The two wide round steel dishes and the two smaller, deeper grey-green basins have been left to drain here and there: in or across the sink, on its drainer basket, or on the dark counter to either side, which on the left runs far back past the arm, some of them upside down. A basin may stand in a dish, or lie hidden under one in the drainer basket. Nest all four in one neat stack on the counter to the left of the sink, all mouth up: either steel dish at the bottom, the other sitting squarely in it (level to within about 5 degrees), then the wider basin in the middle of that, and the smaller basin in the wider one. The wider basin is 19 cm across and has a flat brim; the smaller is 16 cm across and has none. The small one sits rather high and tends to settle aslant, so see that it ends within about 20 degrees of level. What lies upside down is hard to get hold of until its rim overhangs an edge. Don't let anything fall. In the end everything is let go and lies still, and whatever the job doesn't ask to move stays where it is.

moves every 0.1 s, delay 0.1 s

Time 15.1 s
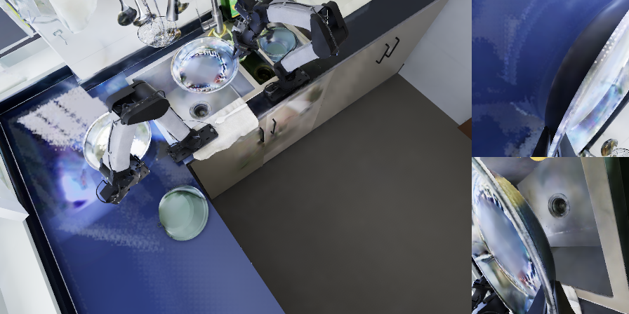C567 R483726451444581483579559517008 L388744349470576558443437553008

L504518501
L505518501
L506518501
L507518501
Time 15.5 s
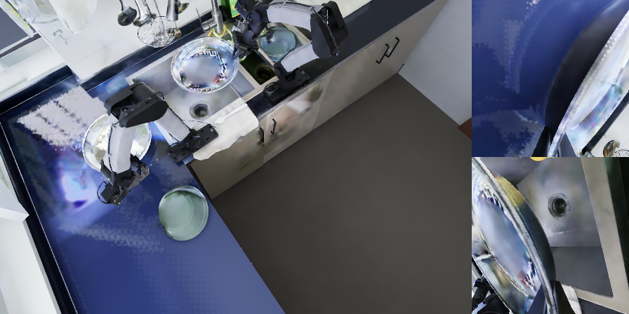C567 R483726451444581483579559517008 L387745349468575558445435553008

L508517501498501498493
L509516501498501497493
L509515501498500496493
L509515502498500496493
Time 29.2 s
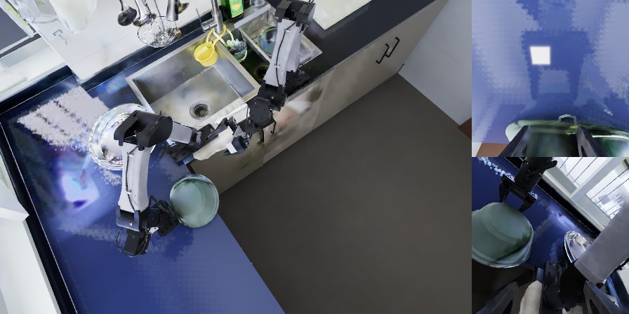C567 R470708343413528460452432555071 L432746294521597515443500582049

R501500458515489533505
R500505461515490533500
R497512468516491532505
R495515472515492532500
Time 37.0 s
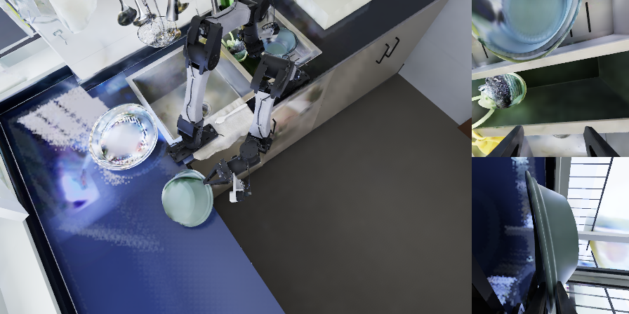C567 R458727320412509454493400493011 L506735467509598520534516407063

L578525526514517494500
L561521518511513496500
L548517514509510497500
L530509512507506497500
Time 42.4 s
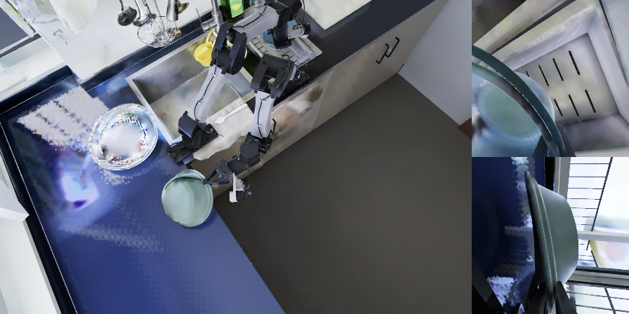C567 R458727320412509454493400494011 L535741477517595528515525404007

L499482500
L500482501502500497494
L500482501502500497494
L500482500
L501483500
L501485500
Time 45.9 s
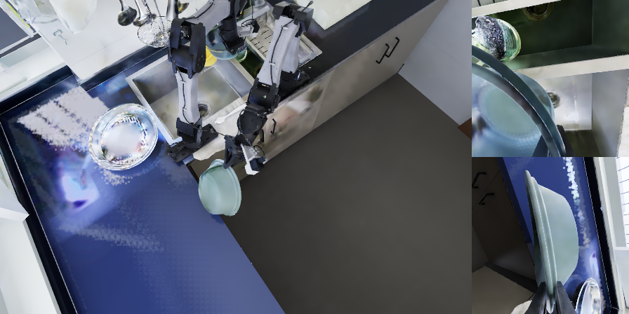C567 R479711331448560439431428489011 L480724455502600506545504411007

R532494571506517461490 L435493443489487502494
R531495575505522462490 L436496442490487502494
R531495577505525463490 L436497441490487501494
R529497577504529465490 L435498442492485502494
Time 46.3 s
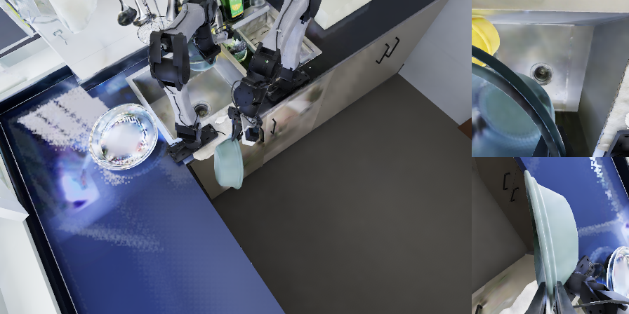C567 R486705352460575447411455504011 L458721441501600501562501421007

R527497576503531466490 L435498443493484502494
R524498571502533469490 L435498445494482503494
R522499566501534472490 L435498446495480504494
R519500559500536475490 L435497446495478506494
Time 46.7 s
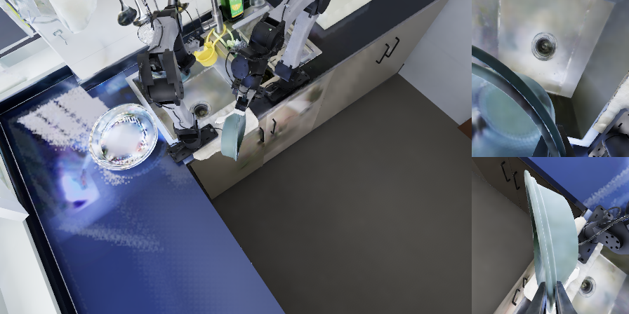C567 R490701375466584457408481535011 L435718427500600502580501440007

R516500555499537477490 L436496446495476507494
R511499550497538479490 L438494445494475507494
R507498546496538482490 L441493443493474507494
R501497539494539485490 L446493439492473506494
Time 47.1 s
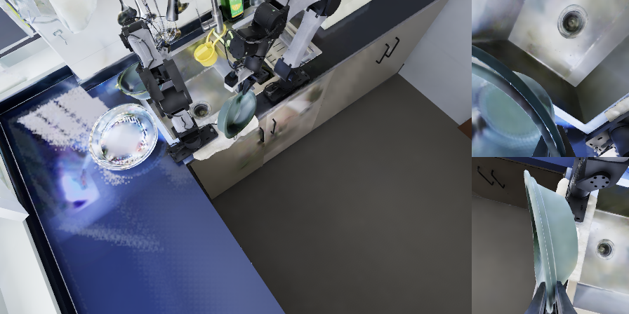C567 R492700395466588468431500573011 L409715411493600504597508475007

R497497534493539487490 L450491437493472505494
R490497531491539489490 L455489435494472505494
R486496530491539491490 L457487435495472505494
R477494526489539494490 L462488432496472505494
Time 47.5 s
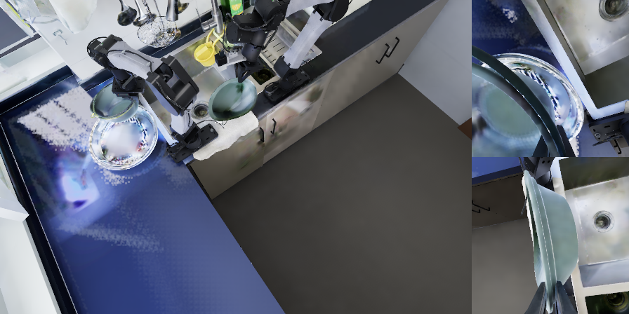C567 R487699406461589475468512594011 L391713391487599498598513514007

R470491522487539497490 L466491430496472504494
R457489520485539501490 L471496428497473503494
R445488517483538504490 L473500428497474504494
R433486515481537507490 L477504427499476504494
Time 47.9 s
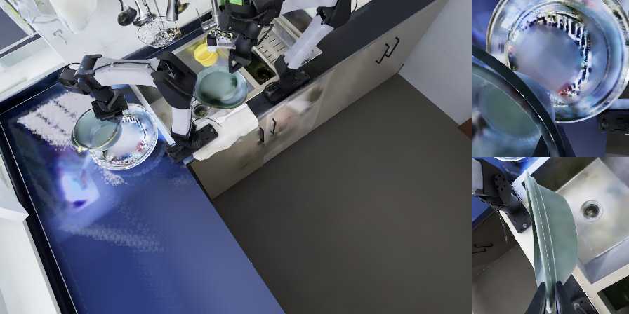C567 R478697415452586482509525596011 L382711366486599492585516549007

R425484513479535510490 L478505427500477506494
R416482509477532513490 L483508425501478507494
R411481507475530515490 L487510427502480508494
R407482501474525515490 L493512435502483508494
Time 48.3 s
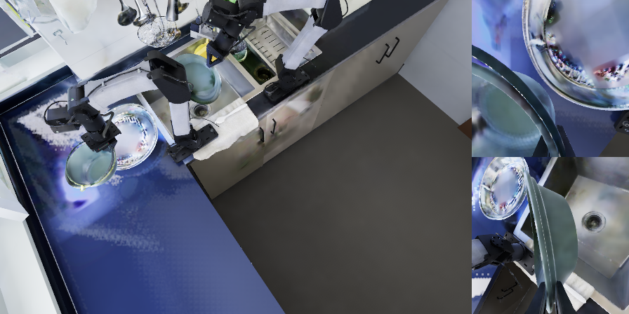C567 R460696419442580485536542583011 L380713343485598488567519572007

R405483497474521516490 L497514443502486507494
R405485489473515516490 L499513461502491504494
R407488483473511517490 L502514474502494502494
R411493474473506516490 L500511489
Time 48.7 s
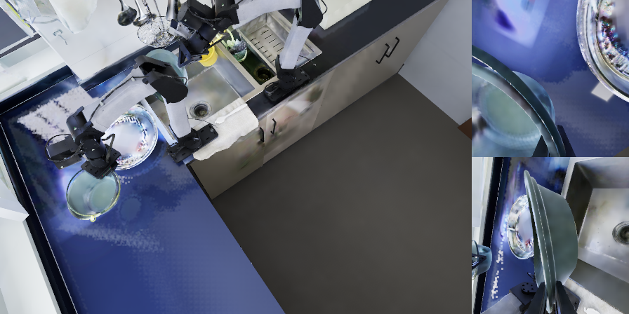C567 R435696419430569481547564561011 L382715324482597486549522585007

R414496467473503515490 L498509497
R421500457473498514490 L498509501502502499494
R426503449473495513490 L499509502502503498494
R437510438475491511490 L499509502502502498494
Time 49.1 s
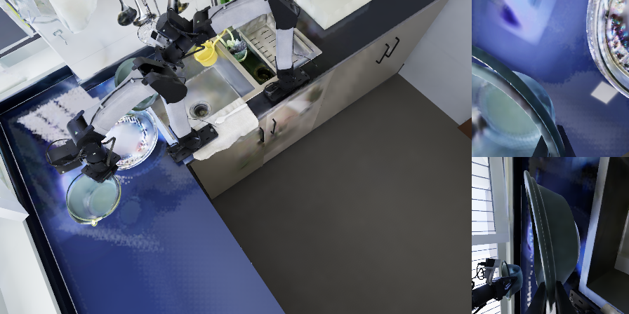C567 R412700411423556470544581539011 L382715322481597486547522585007

R444514432476489510490 L499508501
R456522439481489509490 L500506501
R464528446485490508490 L500503501
R474532461490492506490
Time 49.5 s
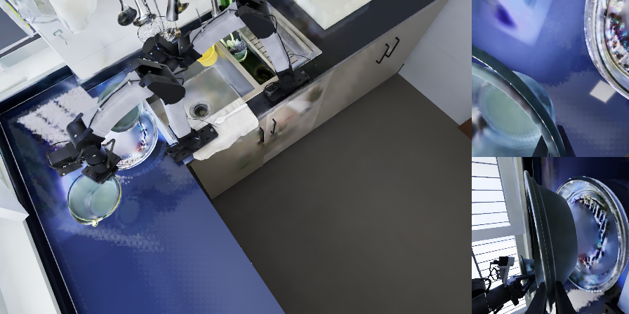C567 R397711392425544452538590523011 L381718323482598487549520585007

R480532472494494505490
R487526482497496503490
R492523487499497502490
R495518489499497501490
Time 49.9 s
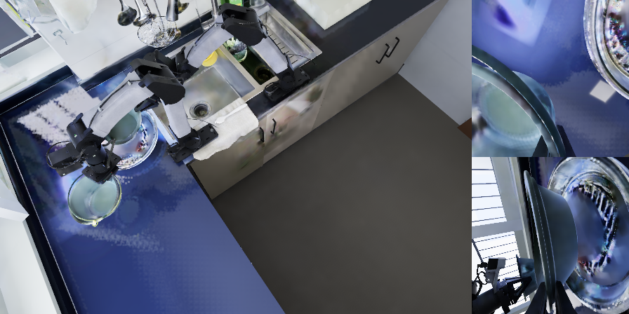C567 R394718388425542448537591520011 L381718323482598487549520585007

R497517489500497500490
R498519489500497499490
R498520490500497499490
R498520490500497499490
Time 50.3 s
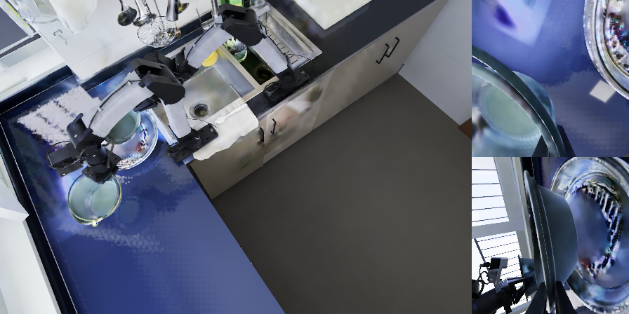C567 R393717388425540448536592519011 L381718323482598487549520585007

R498520490501497499490
R499518491501497499490
R499509494
R498499497
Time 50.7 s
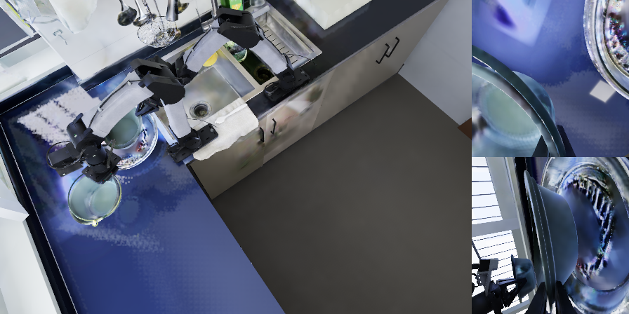C567 R393723386427542446538591520010 L381718323482598487549520585007

R497494500
R498495500
R498496501
R498497501
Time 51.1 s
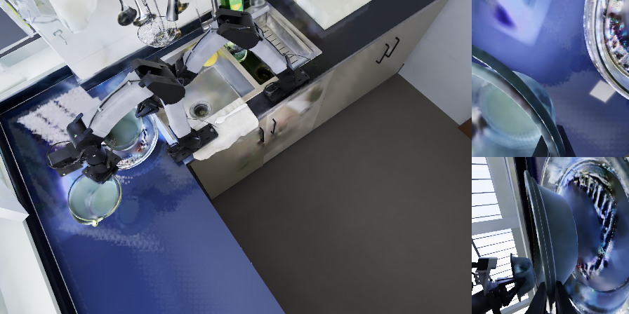C567 R393723385427541446536591520010 L381718323482598487549520585007

R499497501
R499497501
R499498501
R499498500
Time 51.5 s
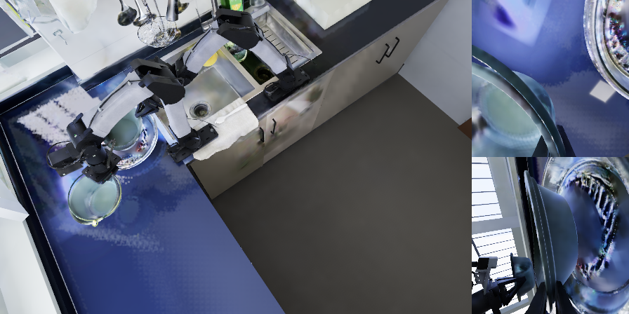C567 R393723385427541446536591521010 L381718323482598487549520585007

hold
hold
hold
hold
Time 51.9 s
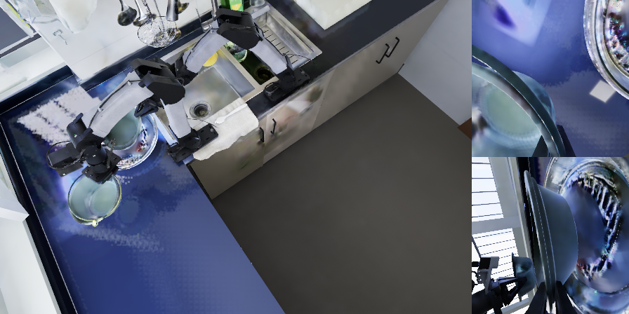C567 R393722385427540446535591521010 L381718323482598487549520585007

R501504501499500501490
R501506502497501502490
R501509503496501503490
R502516504496501503490
R504521504496500501490
R505524503496500499490
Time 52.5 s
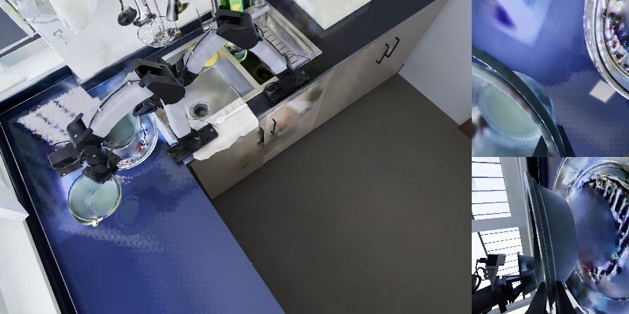C567 R392721384424534444529594519010 L381718323482598487549520585007

R505522503496501499490
R504518504497501498490
R504519505498501498490
R504521505498501497490
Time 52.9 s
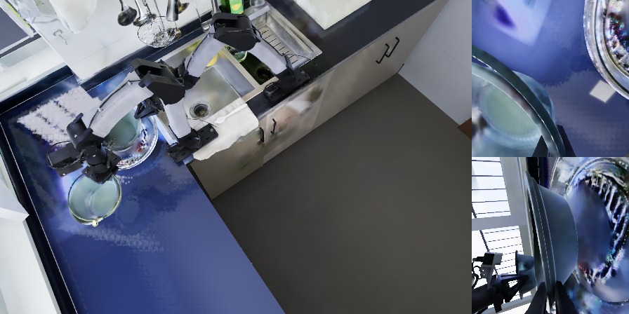C567 R392724384424532443527595517010 L381718323482598487549520585007

R505522505498501497490
R506524505498502496490
R506525506498502496490
R505523506498502496490
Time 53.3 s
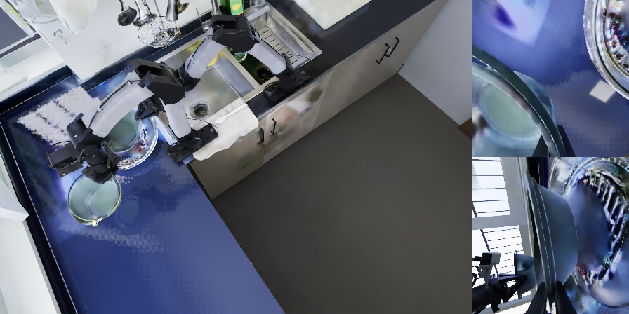C567 R392726384424531443526595517010 L381718323482598487549520585007

R505523505499502496490
R505523506499502496490
R505523506499502496490
R506524506499502496490
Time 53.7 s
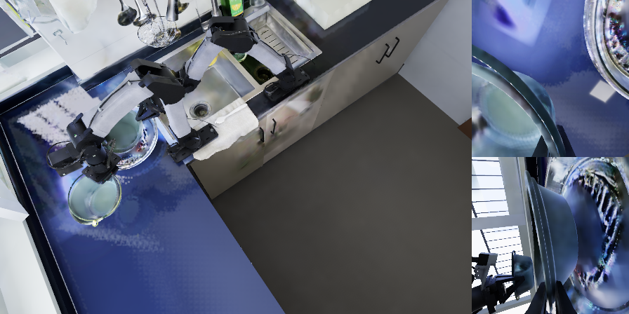C567 R392728384424531443526595517010 L381718323482598487549520585007

R506523506499502495490
R506521506499502495490
R505518506499502496490
R505517506499502496490
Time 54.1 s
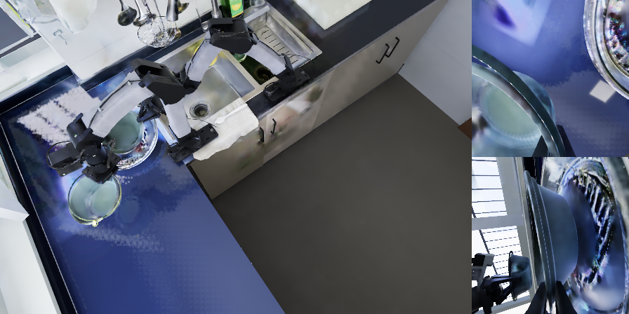C567 R392730384424531443526595517010 L381718323482598487549520585007

R505517506499502496490
R506517506499502496490
R506517506499502496490
R505515505499501496490
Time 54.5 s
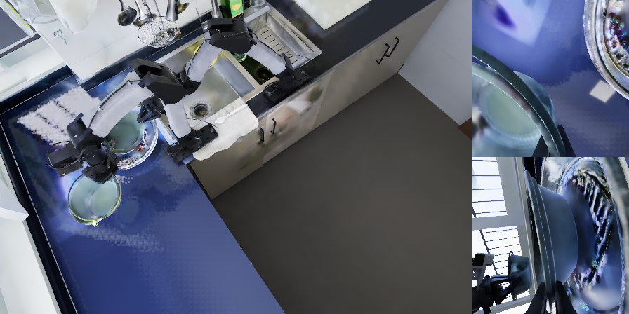C567 R393731384424531443527595516010 L381718323482598487549520585007

R502510505499501497490
R502510504500501496490
R502509503500501497490
R503509501501500497490
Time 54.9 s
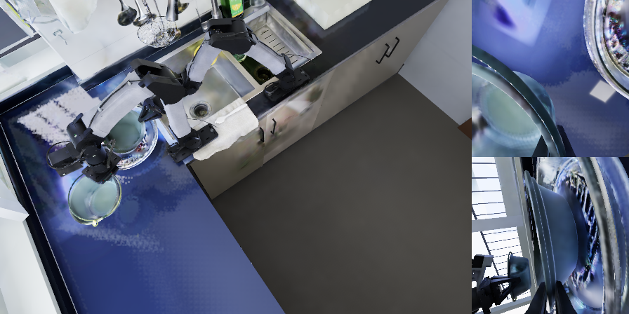C567 R392732385424530443527595515010 L381718323482598487549520585007

R503508501501500497490
R502508501501500497490
R502508501501500497490
R502508501501500497490
R502508501501500497490
R502508501501500497490
R502508501501500497490
R502507501501500497490
R502507500501500497490
R502507500501500497490
R500500500500500500490
R500500500
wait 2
R500501500500500500514
R500501500500500500511
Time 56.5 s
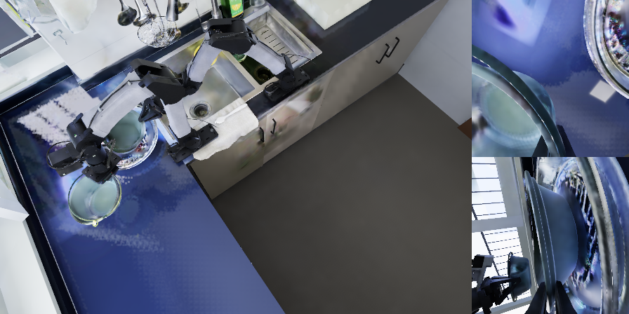C567 R392732385424530443527595515011 L381718323482598487549520585007

R500500500500500500509
R498492499
R498491499
R498491499
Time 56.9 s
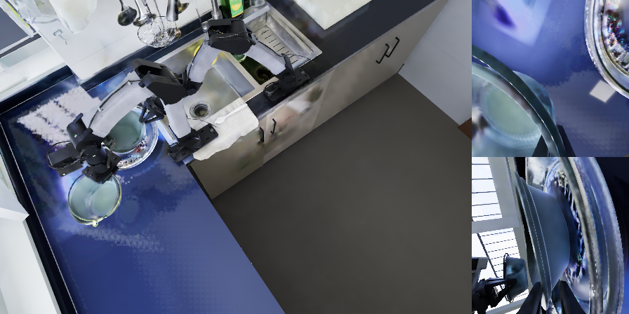C567 R393734385424533443530594515021 L381718323482598487549520585007

R501489500 L505498516502502498494
R504487502 L510495531504503495494
R511483507500499503507 L513490549505505495494
R517478512500500502507 L516486561505506495494
R527480518503500495509 L518483568504507496494
R533483520506501491506 L520485570504508496494
